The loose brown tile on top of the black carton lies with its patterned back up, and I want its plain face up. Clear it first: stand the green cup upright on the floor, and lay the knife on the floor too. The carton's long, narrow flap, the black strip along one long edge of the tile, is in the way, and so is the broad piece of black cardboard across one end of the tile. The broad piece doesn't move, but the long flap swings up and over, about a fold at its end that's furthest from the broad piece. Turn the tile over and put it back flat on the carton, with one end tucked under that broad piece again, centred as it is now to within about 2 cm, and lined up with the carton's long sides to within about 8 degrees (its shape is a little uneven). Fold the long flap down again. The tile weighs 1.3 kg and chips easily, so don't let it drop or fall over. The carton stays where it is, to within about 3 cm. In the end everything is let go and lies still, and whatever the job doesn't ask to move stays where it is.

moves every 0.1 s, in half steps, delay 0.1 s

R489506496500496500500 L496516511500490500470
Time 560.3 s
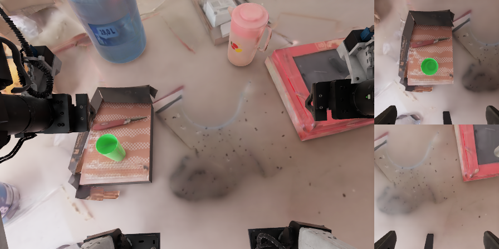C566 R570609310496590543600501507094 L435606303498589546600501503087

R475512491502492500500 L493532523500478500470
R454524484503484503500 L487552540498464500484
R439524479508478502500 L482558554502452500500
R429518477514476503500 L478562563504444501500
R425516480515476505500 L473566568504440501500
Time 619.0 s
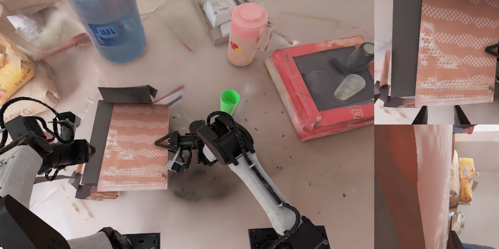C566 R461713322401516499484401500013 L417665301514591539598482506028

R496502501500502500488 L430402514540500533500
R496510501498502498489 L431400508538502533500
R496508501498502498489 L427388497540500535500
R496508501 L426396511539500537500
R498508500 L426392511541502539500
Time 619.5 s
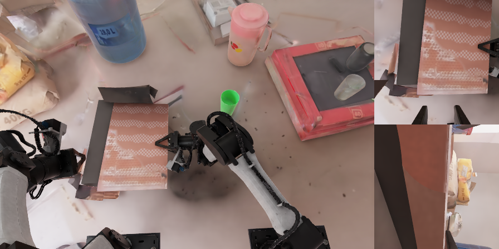C566 R461713322401515499485401500012 L417655292513588545598482507028

R498508500 L425384508541502539500
R498508500 L416370499544500542500
R498508500 L418378511541500546500
R498508500 L423380504539502545500
R498508500 L427380497538504545500
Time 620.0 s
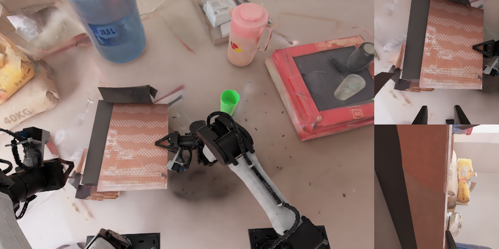C566 R460713322401515499485401500012 L416643284511584553598482508028

R498508500 L419370485538500545500
R498508500 L425384496535502548500
R498508500 L432410510529506547500
R498508500 L437434519523506544500
R495508474496492499490 L430440522521502543500
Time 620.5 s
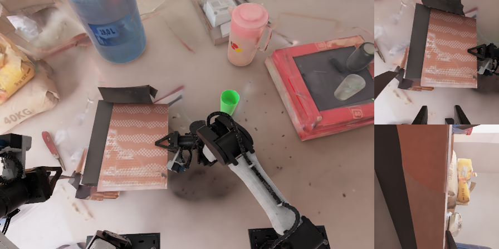C566 R460713322401515499485401500012 L416635280511581558598481507028

R490506451494480499490 L422440522523500546500
R490506420492466500490 L419440524523500548500
R491506390489452502490 L417440525523500548500
R490504392489454502490 L425446527521500545500
R494504384489454502490 L438458524516500538500
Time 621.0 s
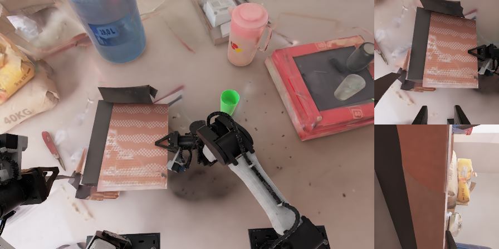C566 R460713322401515499485401500012 L413631280507579561599487506028

R496504376489452502490 L446472521514500532500
R498506367489452502490 L453478519513500527500
R502506357489450502490 L460482516510498522500
R505506352489448502490 L468486516508498518500
R505504350489446502490 L475488511507498514500
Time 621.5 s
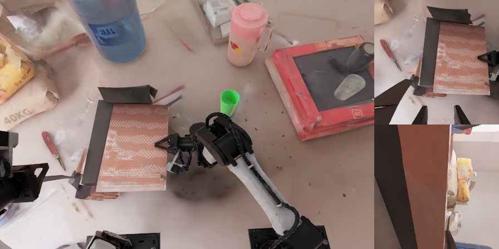C566 R460712320401515501485401500012 L409629281499577564600496506028

R506504356489444502490 L482492508504500509500
R505502360491442502490 L489496506
R505502362491442502490 L495500503
R506504387492452500490
R505506407494460499490
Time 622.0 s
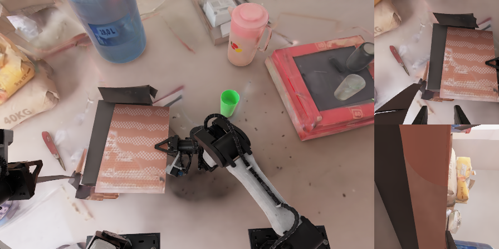C566 R460712319401514502486401501011 L406627282495575566600501506028

R504506421495466497490
R504506431497470497490
R505506440497474497490
R505506448497478497490
R508508451497480495490
R507508457497482495490
R508508463499486496490
R509508469499488496490
R509508475499490496490
R509508475499490496490
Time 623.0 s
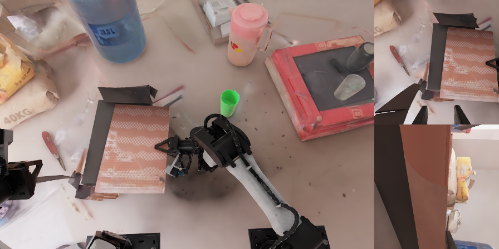C566 R460712319401514502486401501011 L406628282496575566600501506028

R509508475499490496490
R508508473499490496490
R508508473499490496490
R509508475499490496490
R507506477501490496490
R507506477499490496490
R507506479501490496490
R504508480500490498490
R504510480500490498490
R506510481500490498490
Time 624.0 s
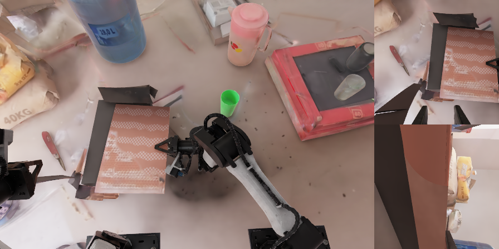C566 R461712319401515503485401501011 L407628282496575566600500506028

R504510480500490498490
R504510480500490498490
R504510480500490498490
R504510480500490498490
R504510480500490498490
R504510480500490498490
R498500469500482502490
R491492457499476504490
R486484430501462506490
R484478403500448510490
R488478393500446510490
R492480386500444510490
R493482380500444510490
R494486374500444508491
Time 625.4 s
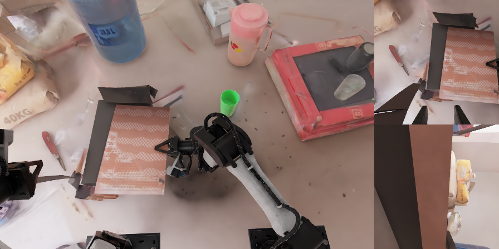C566 R461710316401515499485401501010 L407628282496575566600500506028

R494490382500446508491
R492490386500448508491
R492498414501460506491
R492502433501470504491
R493506445501476504491
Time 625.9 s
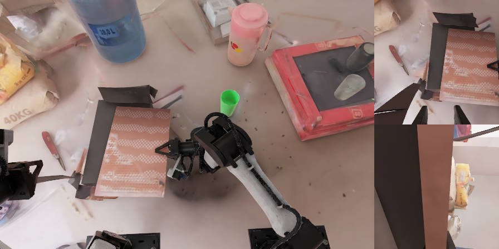C566 R461710314401515497485401500010 L407628282496575566600500506028

R494508454502480502491
R494510460502484502491
R495512468502488500491
R496512472502490500491
R496514479500492500491
R497516485500496498491
R498518489500498498491
R499518494500500498491
R499518494
R497518493
R497518493
R497518493
R497518493
R497518493
R499518494
R500518492
R500518492
R500518492
R500518492
R500518492
R500518492
R498498491503500497491
R495480493
R491448496507498497491
R487420495511496496491
R483396494511496496491
R479376493515494499491
R475356491516494499492
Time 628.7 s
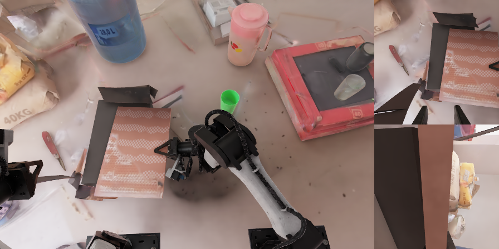C566 R462704313403524498476403502009 L407628282496575566600500506028

R471344490516494499492
R472362496519494508492
R467350499518494510492
R464332505522498511493
R465336511521498515492
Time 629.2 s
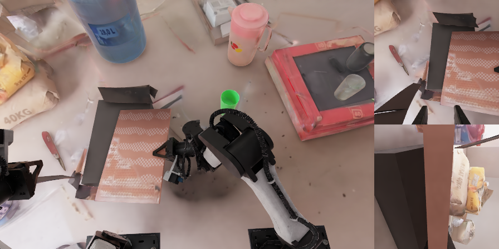C566 R463695306408540496460409504008 L407628282496575566600500506028

R466352517524498523493
R468342526524504521493
R467346530526506524493
R467350532525504526493
R465360542526504530493
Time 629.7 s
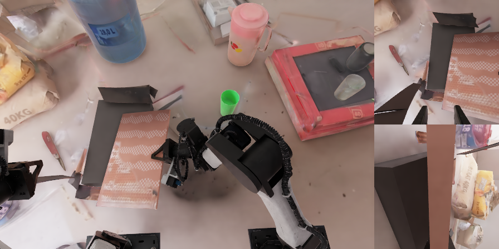C566 R463691303412546494453412505008 L407628282496575566600500506028

R463364547527504534493
R463364547527504534493
R463364547527504534493
R464366545527504534493
R463370547527504534493
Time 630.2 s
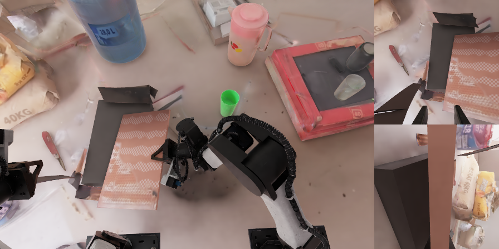C566 R463690303412547493453412506008 L407628282496575566600500506028

R467348542527510526493
R467354542529510527493
R466362544529508529493
R470354543530512525493
R470360547531512529493
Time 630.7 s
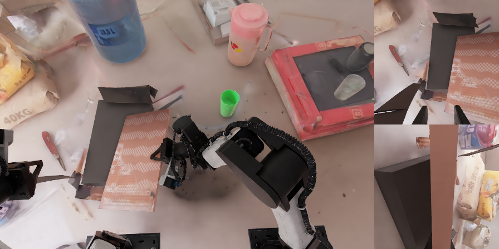C566 R464685301417555494445417509008 L407628282496575566600500506028

R467362548530510531493
R469350549531514527493
R465356550533512529493
R462360551532512533493
R457370558534508540493
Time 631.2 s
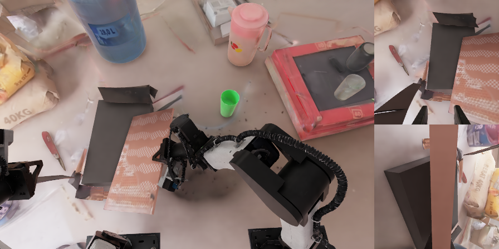C566 R467681299422562496438423512008 L407628282496575566600500506028

R451374559536506544493
R451374559536506544493
R450374561536506544493
R451376559536506544493
R457358550534510532493
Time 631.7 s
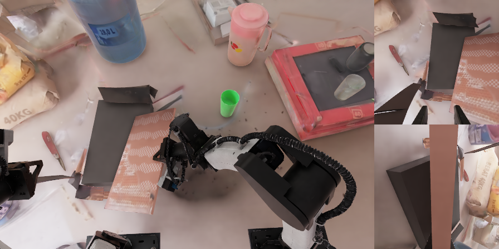C566 R467678300422562498438423514008 L407628282496575566600500506028

R456368546536506532493
R465364542533512517493
R469370538529514508493
R477374532524520495493
R484382536521520488493
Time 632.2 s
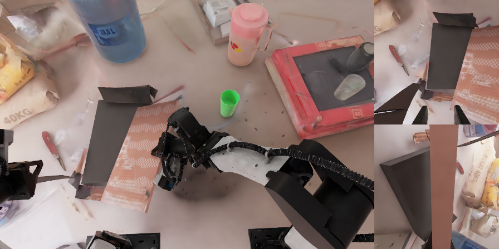C566 R470664298428569505432428517008 L407628282496575566600500506028

R490390545520522484493
R499406555516522481493
R507420561513522476493
R516432561513522470493
R522440558509522465493
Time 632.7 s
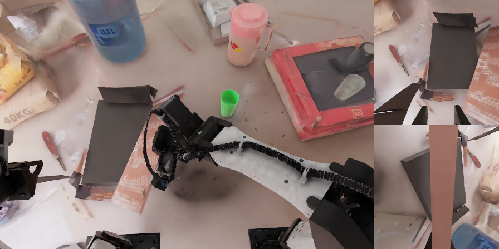C566 R474653299444583506421444525008 L407628282496575566600500506028

R527452557506522462493
R531466558503522458493
R517494553505516466493
R522518552502516464493
R526536551499516459493
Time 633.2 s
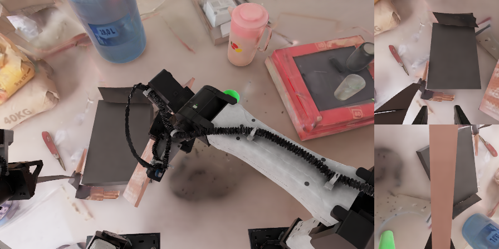C566 R480639300460592507414460532008 L407628282496575566600500506028

R530536549497518456493
R524534550502516464493
R528526551502518462493
R534522550499520455493
R530526549496522450493
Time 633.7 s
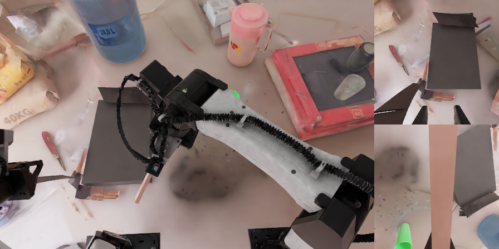C566 R483636302474597503412475540008 L407628282496575566600500506028

R534534544495522448493
R535546536492544453493
R539554527488564461493
R541556519483600466493
R537556520480626469493
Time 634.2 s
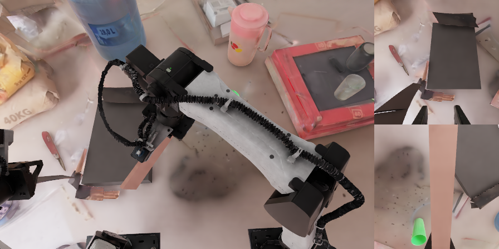C566 R483634304481598501427485567008 L407628282496575566600500506028

R531554525479644473493
R527554528481654475493
R524554530481658475493
R526554530481660475493
R526554530481662475493
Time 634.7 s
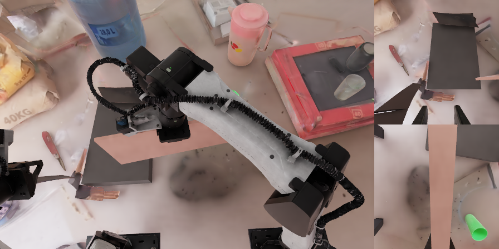C566 R484634303481598500497499600008 L407628282496575566600500506028

R526554530481662475493
R524554530481662475493
R524554530481662475493
R524554530480662477493
R525556528478662477493
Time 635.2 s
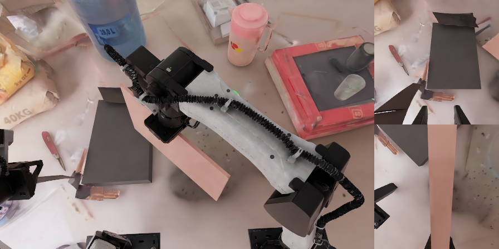C566 R483634303480598502583516553008 L407628282496575566600500506028

R525556528481646475493
R525556528483628476493
R525556528489588473493
R523556525494554472493
R523556525498530471493
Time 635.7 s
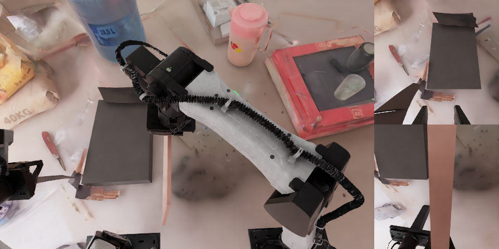C566 R483634304480598503598520498008 L407628282496575566600500506028

R523556525500518471493
R523556525500512471493
R523556525500508471493
R522554523500506471493
R521546519499504475493
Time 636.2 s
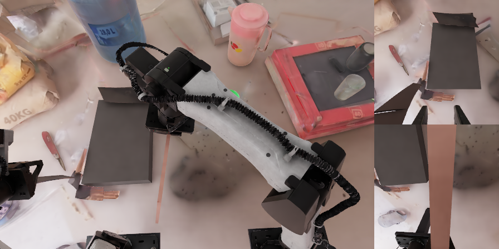C566 R483638306486599503599514491008 L407628282496575566600500506028

R520530512500502482493
R519510506501500488493
R514498503502500492493
R511496498
R509500498
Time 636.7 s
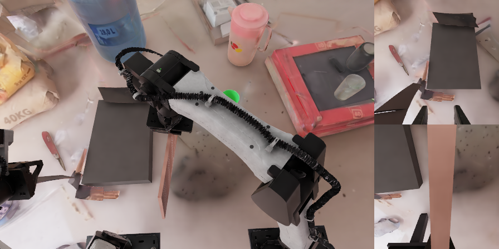C566 R485640308491599504599510490008 L407628282496575566600500506028

R507504495
R507504495
R505504497
R502504498
hold
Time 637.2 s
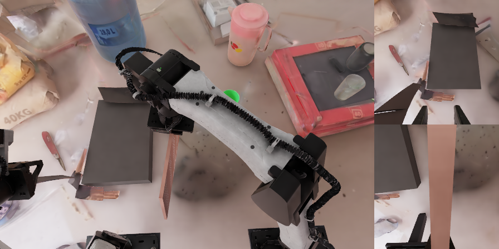C566 R485640307492600504599508490008 L407628282496575566600500506028

hold
R500504500
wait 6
R489502504504498511493
R478500508506498522493
R465496513511496535493
R449474520516494550493
R431446524523492566493
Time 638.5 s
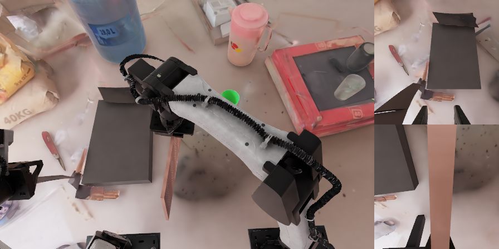C566 R486649308492600502599508489008 L407628282496575566600500506028

R417420527528492578493
R406408529533490585493
R400404530532490589493
R397410533532488591493
R392414536531488593493
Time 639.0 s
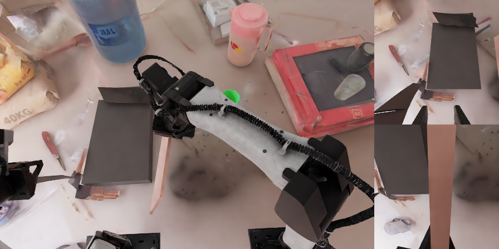C566 R480651309465593508593535491008 L407628282496575566600500506028

R392422538531486595493
R387420541533486597493
R394398539532488589493
R398370538532488578493
R402348538534488573493
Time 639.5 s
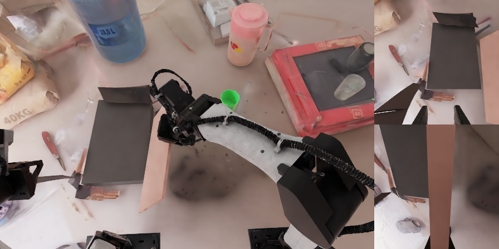C566 R477662310453588509587548491008 L407628282496575566600500506028

R404344537534488571493
R411348534533488568493
R416352529529488565493
R420358528528488561493
R425370527527488557493
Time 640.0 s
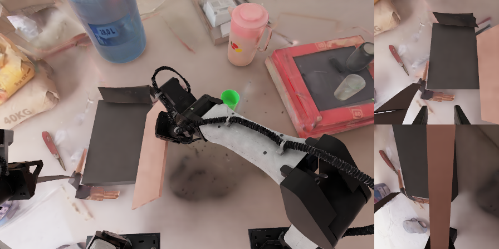C566 R474656311446583511583555493008 L407628282496575566600500506028

R420408530527488563493
R419452536525488567493
R420490540524488569493
R426514539521488566493
R426518539521488566493
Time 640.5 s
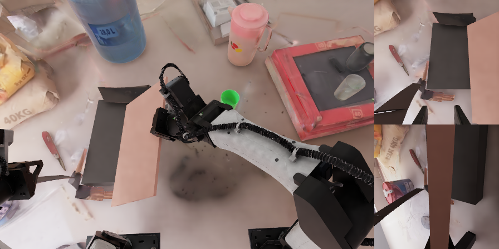C566 R469653311428568512569573496008 L407628282496575566600500506028

R419518542522488568493
R415516543526486569493
R418512542528486571493
R425508537528486569493
R432506533529486567493
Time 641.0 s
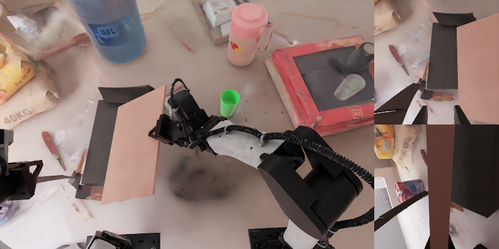C566 R464665314417555512555583494008 L407628282496575566600500506028

R441506528530486562493
R450508522529486555493
R459510518528488549493
R469508512528490543493
R473504511529490539493
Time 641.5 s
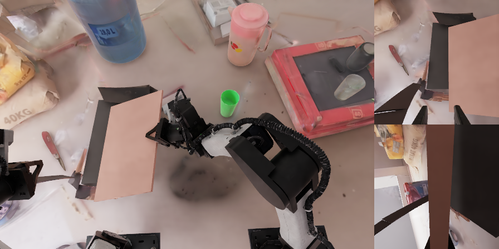C566 R460677316412545511545589493008 L407628282496575566600500506028

R474500509531490539493
R473500511531490539493
R476502509531490539493
R478506508529490537493
R480506508529492537493
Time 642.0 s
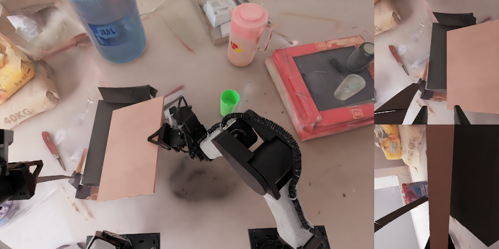C566 R460686317410542511542591493008 L407628282496575566600500506028

R480506508529492537493
R480512506525492534493
R483518504524494532493
R485526503520494529493
R487532501517494528493
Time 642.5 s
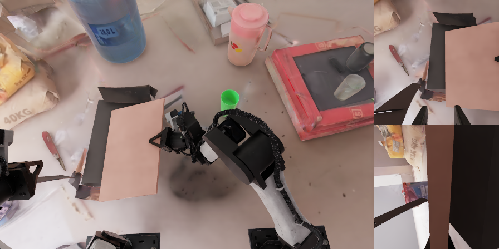C566 R459691317408536511536593498008 L407628282496575566600500506028

R492540500513496527493
R498548498509498526493
R503554495505498524493
R506560491502500521493
R509564488498502518493
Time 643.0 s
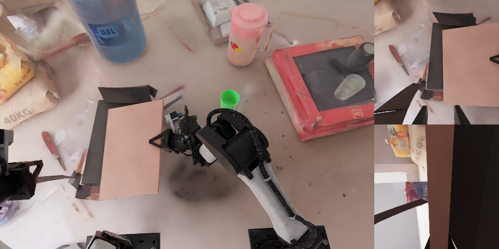C566 R458697319404528510528596501008 L407628282496575566600500506028

R512570484497502514493
R514578483496504509493
R514570481496504507493
R517576479495506503493
R521580480494508501493
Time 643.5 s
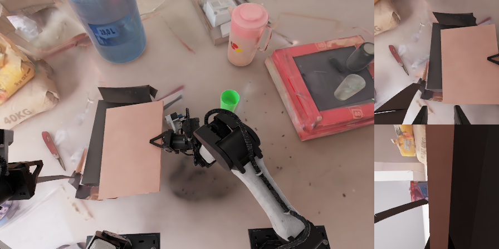C566 R457700321403521509521598501008 L407628282496575566600500506028

R521584480494508501493
R523582478492508498493
R523584478493508496514
R525588477491508496500
R525594477491510494500
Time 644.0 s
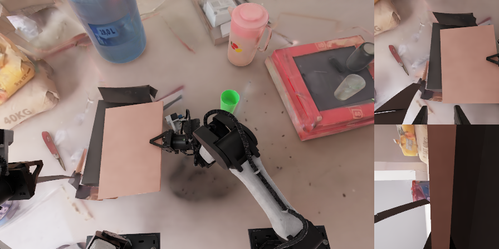C566 R457701321402519508519598500021 L407628282496575566600500506028

R526598475493510494490
R526592475495510495490
R526588475495510493494
R526582475497510493500
R526582475497510493500
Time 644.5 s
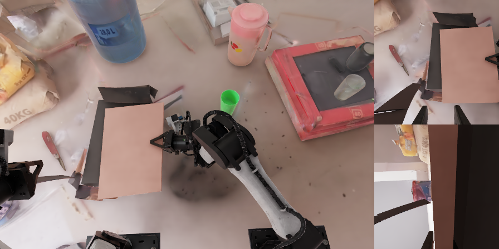C566 R457704321402518508518598498013 L407628282496575566600500506028

R526582475497510493500
R526582475498510491500
R526578475496510491500
R523572476494508491500
R523564476492506490500
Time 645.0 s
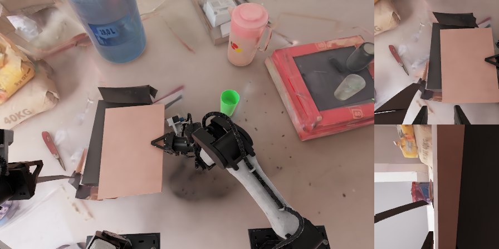C566 R458708320402517511517599500013 L407628282496575566600500506028

R521554478492504490500
R516538483493502492500
R515528489491500492500
R515528489493500492500
R512528490493500492500
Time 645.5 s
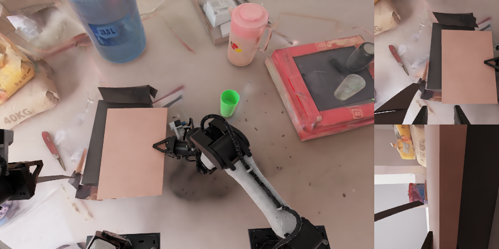C566 R459711319402517513518598499013 L407628282496575566600500506028

R512526490493500492500
R508524491493498492500
R508522491493498492500
R506522491493498492500
R506520491493498492500
R506518493493498494500
